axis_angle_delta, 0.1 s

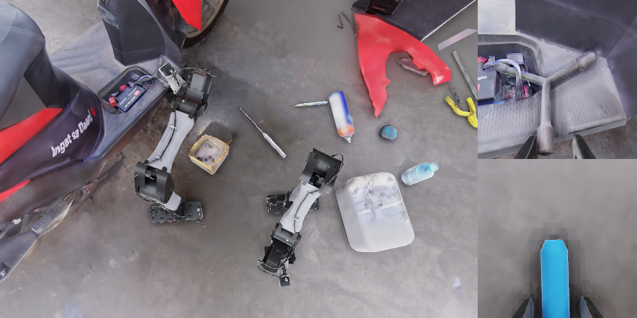R -224 -149 20, -45 -4 -89, -5 100 -1, 41. L 406 191 274, 67 57 -48, 63 -78 -4, 32. Camera -164 -5 1298, 27 -2 -96, -8 -100 0

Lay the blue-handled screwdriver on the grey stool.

right position: 0.0 0.0 0.0; rotation: 0.97 -0.24 0.06 0.2; gripper: 4.2
left position: 0.1 0.8 0.2; rotation: -0.52 -0.50 0.70 1.4; gripper: 3.2
